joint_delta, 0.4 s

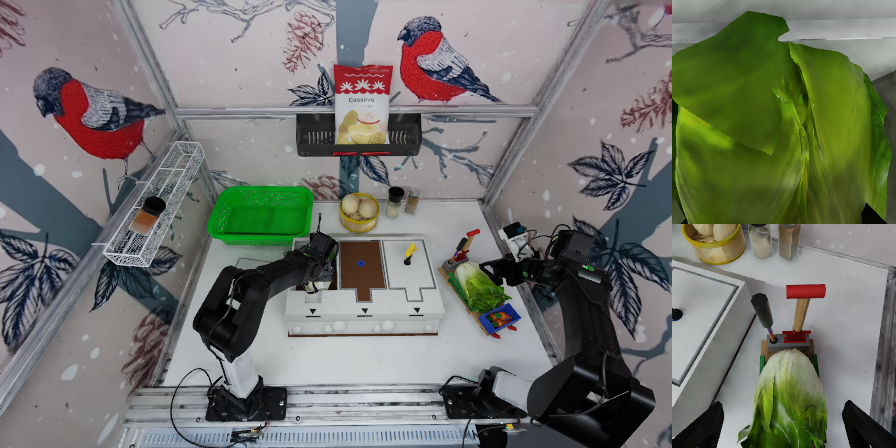R joints -30 69 61 -48 -33 -39, 304 -371 216, 66 25 -71, 34 -94 -1, 85. L joints -29 102 62 -24 -13 -26, 372 140 59, 48 -1 -88, -2 -100 0, 74. Camera -113 78 878, 65 -1 -76, -1 -100 0

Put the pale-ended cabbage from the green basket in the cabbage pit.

R500500500500500500499 L500493496503492491460
